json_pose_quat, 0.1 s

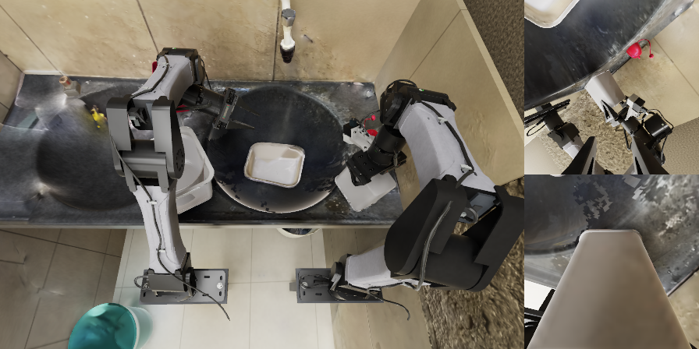R 253 -263 106, -9 -6 -99, 46 -89 1, 70. L 392 26 141, -15 -90 -41, 72 -38 58, 34. Camera -5 14 701, 40 -2 -92, -1 -100 2
{"right": {"position": [0.253, -0.263, 0.106], "rotation": [0.017, 0.971, 0.234, -0.052], "gripper": 0.070}, "left": {"position": [0.392, 0.026, 0.141], "rotation": [0.473, 0.786, 0.291, -0.272], "gripper": 0.034}}

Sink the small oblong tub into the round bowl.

{"right": {"position": [0.256, -0.245, 0.135], "rotation": [0.002, 0.959, 0.283, 0.026], "gripper": 0.065}, "left": {"gripper": 0.035}}
